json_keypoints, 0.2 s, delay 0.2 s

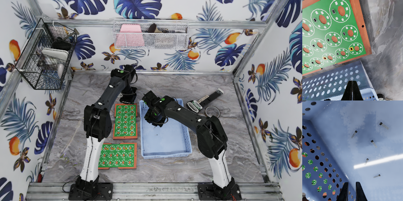R 339 19 76, 11 20 -97, -41 -88 -23, 13. L 450 129 104, 2 -19 -98, 95 -31 8, 2. Camera -110 43 981, 55 -2 -84, 0 -100 2
{"right": {"points": [325.5, -5.0, 192.9, 345.8, 33.0, 79.7, 332.5, 4.3, 72.3]}, "left": {"points": [447.6, 152.2, 221.8, 460.1, 126.0, 104.8, 439.3, 132.8, 103.1]}}

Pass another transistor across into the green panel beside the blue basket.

{"right": {"points": [330.6, 7.4, 165.8, 342.1, 22.2, 46.2, 319.2, -1.0, 45.6]}, "left": {"points": [453.5, 145.2, 201.8, 463.6, 142.1, 81.8, 443.6, 141.6, 81.8]}}
